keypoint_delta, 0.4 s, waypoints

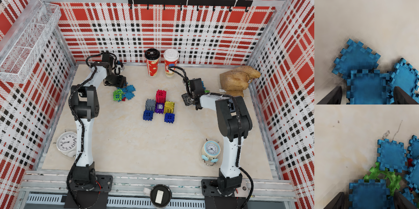R 193 920 659, -6 76 64, 91 -23 36, 63. L -218 914 736, 29 91 30, 93 -18 -33, 64. Camera 942, 0 84 55, 100 0 0

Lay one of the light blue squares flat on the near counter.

R500501500523493508477506489 L500500500475506509524496491
